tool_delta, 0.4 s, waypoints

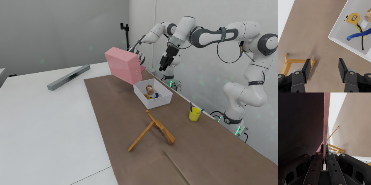R -66 541 1137, -10 8 -99, 5 100 7, 4. L 160 372 901, -39 92 -6, 57 29 77, 54. Camera 727, 0 53 85, 100 0 0

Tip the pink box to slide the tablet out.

R432489533470501527496 L578527513501505506501
